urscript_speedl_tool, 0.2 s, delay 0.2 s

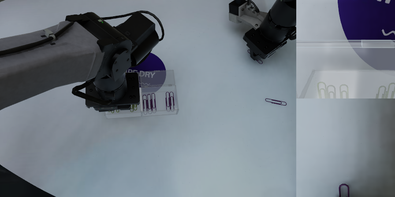R 265 554 330, 1 100 0, 80 -1 61, 9. L -67 546 195, -1 100 0, 100 1 7, 17. Camera 567, 0 93 36, 100 0 0

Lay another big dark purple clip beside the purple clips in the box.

speedl(in_tool([-0.004, 0.003, -0.130, 0.00, 0.00, 0.00]), a=5) # right
rq_move(240) # right
speedl(in_tool([-0.005, 0.007, -0.131, 0.00, -0.01, 0.01]), a=5) # left
rq_move(222) # left
